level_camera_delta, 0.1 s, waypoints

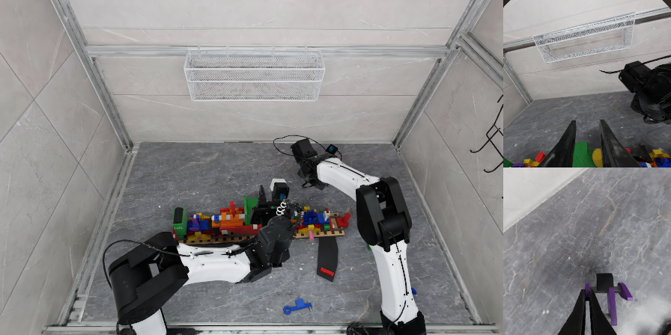R 249 822 642, 36 78 52, 76 8 -65, 6. L 48 635 447, -9 2 100, 98 17 8, 30. Camera 888, 1 77 64, 100 -1 0

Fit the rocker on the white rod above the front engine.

R498498498499500503494 L503501501500500500510
